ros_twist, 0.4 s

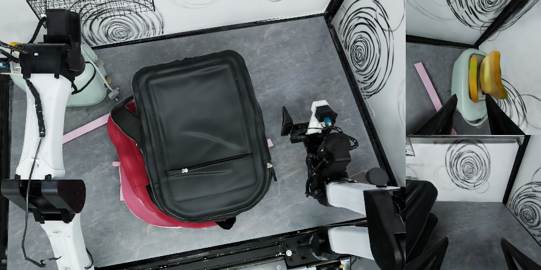R 365 -325 126, 98 -1 -20, -1 -100 1, 95. L 536 318 247, 46 59 -67, 87 -12 48, 45. Camera 76 8 894, 32 -6 -95, -18 -98 0

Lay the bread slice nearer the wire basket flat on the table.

right_twist: {linear: {x: 0.000, y: 0.000, z: 0.000}, angular: {x: 0.00, y: 0.00, z: 0.00}}
right_gripper: {position: 0.095}
left_twist: {linear: {x: 0.040, y: 0.045, z: -0.054}, angular: {x: 0.02, y: 0.04, z: 0.01}}
left_gripper: {position: 0.037}
